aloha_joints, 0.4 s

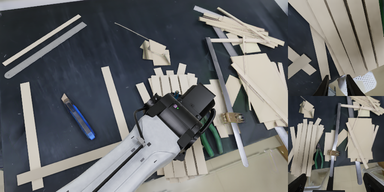R joints -12 76 98 -84 -6 -12, 273 -346 304, 46 1 -89, 2 -100 0, 95. L joints -57 120 100 -62 3 -28, 230 -68 83, 5 -15 -99, -50 -86 11, 31. Camera 138 59 599, 41 -19 -89, -20 -97 11
[-1.003, 2.087, 1.744, -1.075, 0.048, -0.491, 0.33, -0.215, 1.334, 1.702, -1.468, -0.102, -0.207, 1.00]

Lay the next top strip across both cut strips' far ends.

[-1.102, 2.374, 2.090, -1.213, -0.067, -0.986, 0.27, -0.215, 1.334, 1.702, -1.468, -0.102, -0.207, 1.00]
